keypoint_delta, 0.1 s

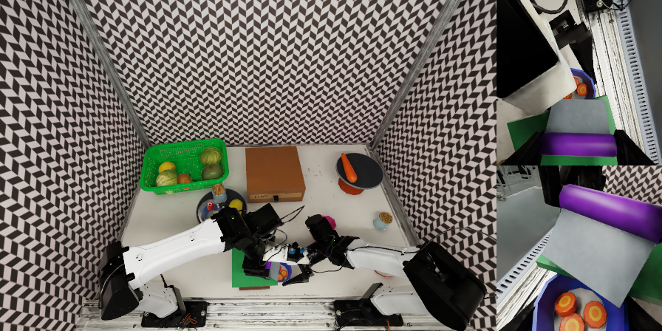R 88 791 215, -88 34 -34, -36 -1 93, 71. L 45 711 215, 40 91 -11, -22 -2 -97, 66. Camera 892, -1 77 63, 100 2 0

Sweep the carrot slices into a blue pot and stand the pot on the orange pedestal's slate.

R500500500485500538515500462 L502502503508502543489499464
